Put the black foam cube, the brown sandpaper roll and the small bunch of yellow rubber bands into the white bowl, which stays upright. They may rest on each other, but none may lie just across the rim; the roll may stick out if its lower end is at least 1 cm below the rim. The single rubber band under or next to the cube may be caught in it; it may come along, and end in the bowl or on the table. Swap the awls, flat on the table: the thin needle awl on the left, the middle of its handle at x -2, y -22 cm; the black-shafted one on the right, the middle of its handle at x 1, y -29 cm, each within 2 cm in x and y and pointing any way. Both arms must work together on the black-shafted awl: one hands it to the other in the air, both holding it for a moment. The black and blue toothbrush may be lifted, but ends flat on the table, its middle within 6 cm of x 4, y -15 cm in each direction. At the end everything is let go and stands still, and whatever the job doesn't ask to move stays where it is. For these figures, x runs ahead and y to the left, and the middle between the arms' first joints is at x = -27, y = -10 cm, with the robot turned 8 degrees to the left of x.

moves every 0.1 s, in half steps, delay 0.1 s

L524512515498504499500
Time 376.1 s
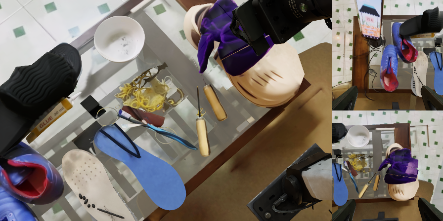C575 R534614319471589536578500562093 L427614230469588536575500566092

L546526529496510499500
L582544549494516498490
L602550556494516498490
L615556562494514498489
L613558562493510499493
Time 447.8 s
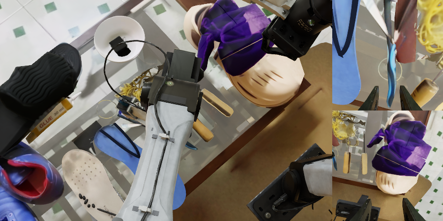C575 R547637320480597514559501581047 L503681284500600497542503591032

L502534489493502502495
L501530490496502502495
L501524490496502502471
L502516489494502500473
L503514487494502500493
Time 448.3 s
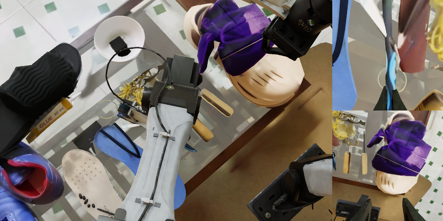C575 R547637320480597514559501581047 L503685284500600497542503591007

L503514487494502500494
L503514487494502500494
L502514489494502500494
L504464495500502500494
L506414505507502498494
L507390511510502498494
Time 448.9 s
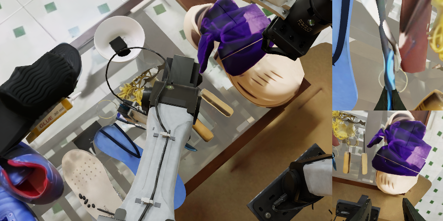C575 R547637320480597514559501581047 L503685282499600495542505591007

L509374523517502496494
L509400521517502496494
L508432518515502497494
L508458509510502498494
L506466505507502498494
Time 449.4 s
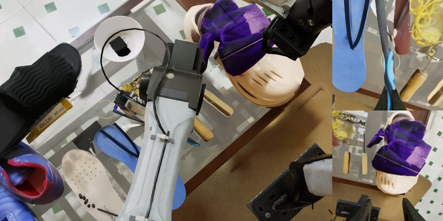C575 R547637320480597514559501581047 L503673284499600497542503591007

L505466507510500498494
L505466507510500498494
L503466505507500498494
L505466504507502498494
L505466507510502498494
L505466507510502498494
L503466505507500498494
L505466504507502498494
L503466508510502498494
R472508487500492497496 L481448489510502498494
R447518473500482494500 L458432466507502498494
R408534450498470490495 L423410434507506498494
R390550435495466485500 L393400413508508497494
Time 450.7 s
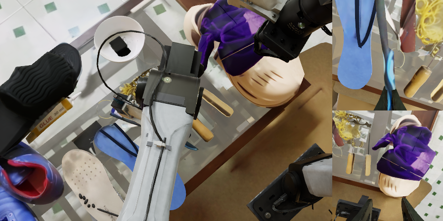C575 R541638318479597512552500585043 L500669280499600496542504591007

R382560422493464481500 L379406396507516498494
R382564425494466479500 L381416387507524498494
R385574428495468478494 L385432383504534498494
R387578429495468478494 L386442378501540498494
R407602439497474479500 L404454394501540498494
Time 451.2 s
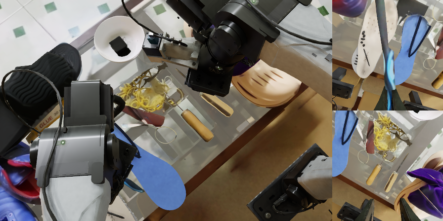C575 R512648302484599503521500598038 L474653258500600498545502589007

R423620452499478483500 L421460411504540498494
R462618470500488487500 L459474446504532498494
R497614479499496486500 L485484471503524500494
R515574489500500487500 L500490487501518498494
R516542490502500489500 L503490490501512498494
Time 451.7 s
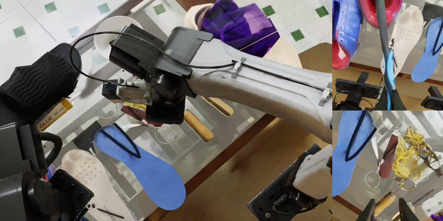C575 R498668296489599499508502600036 L461648245501600497558502582007

R512522492504500493500 L504490493503508500494
R512518492502500494500 L504490493
R513518490502500494500 L505490491
R512518492502500494500 L505490491
R512516492502500494500 L505490491
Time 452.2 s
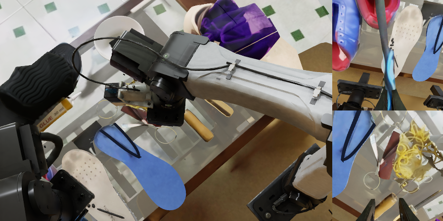C575 R498670295491600499508501600036 L461649245501600497560502580007

R512514492502500494500 L502490491
R512514492502500494500 L502490491
R512514492502500494500 L504490493
R512514492502500494500 L504490493
R512514492502500494500 L504492493
R508510494 L502492494
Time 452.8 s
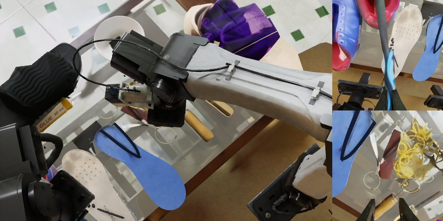C575 R499671295492600499508501600036 L461648245500600498560502580007

R504506498 L502492494
L504492493
L504492493
L504490493
L504490495
L504490495
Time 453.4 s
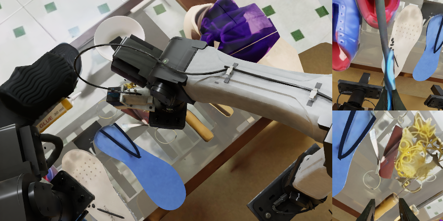C575 R500672295493600500508500600036 L461648245500600497561502580007

L503490497
L501490496
L501490496
R487518500502516507478 L504490495
R474538499502534513478 L503490497
R477550496501540511482 L501490496
